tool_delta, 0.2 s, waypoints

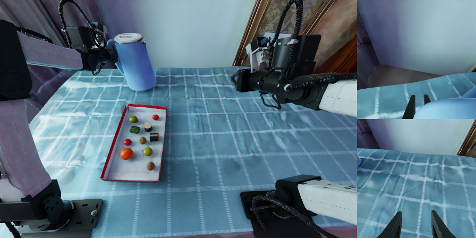R 227 277 405, -19 49 85, 98 0 22, 40. L -303 307 641, 18 30 94, 98 -11 -16, 11. Camera 462, 2 80 60, 100 -2 0

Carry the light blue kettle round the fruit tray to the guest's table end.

R500500500500500500501 L579447443502517501489
